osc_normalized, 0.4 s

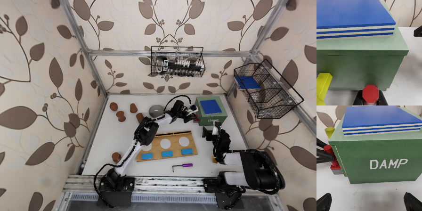R 333 -299 91, 94 -2 -33, -2 -100 -1, 93. L 436 -211 79, 5 -94 -33, -100 -5 -1, 15. Camera -124 55 898, 63 1 -77, 1 -100 -1

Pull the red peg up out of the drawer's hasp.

[0.000, 0.000, 0.000, 0.000, 0.000, 0.000, -1.00, 0.002, 0.001, 0.173, -0.046, -0.044, -0.002, 0.77]
